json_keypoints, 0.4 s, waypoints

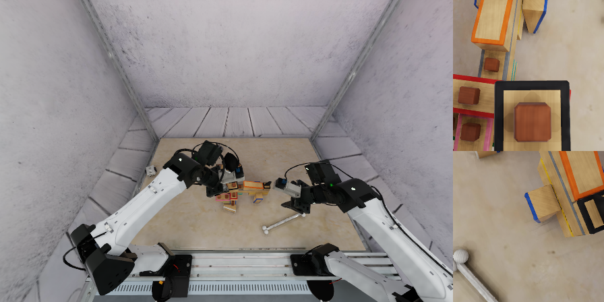R 201 -175 210, 27 44 -86, 93 -35 11, 57. L 233 64 246, 15 -51 -85, -99 -14 -9, 31. Camera -43 62 784, 65 0 -76, 0 -100 0
{"right": {"points": [169.4, -227.3, 312.7, 165.7, -161.1, 205.6, 237.1, -188.2, 213.9]}, "left": {"points": [215.7, 125.3, 347.8, 208.1, 60.9, 243.6, 258.5, 68.0, 248.1]}}

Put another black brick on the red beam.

{"right": {"points": [133.2, -258.4, 308.8, 138.0, -188.6, 203.9, 207.8, -220.5, 214.5]}, "left": {"points": [267.7, 121.4, 351.0, 261.6, 61.4, 246.7, 281.6, 62.1, 247.1]}}
